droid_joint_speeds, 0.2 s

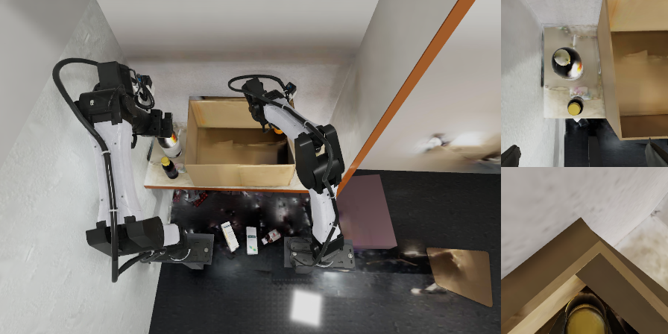R joints 29 120 99 -49 40 63, 467 -95 493, 54 -42 -73, -65 -76 -4, 26. L joints 13 76 98 -85 6 12, 268 274 674, 46 1 -89, -1 -100 -1, 92. Camera -154 -14 1269, 46 3 -89, 4 -100 -1

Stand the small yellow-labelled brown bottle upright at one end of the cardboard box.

[0.00, 0.00, -0.02, 0.01, 0.00, 0.00, 1.00, 0.00, 0.00, 0.00, 0.00, 0.00, 0.00, 0.00]
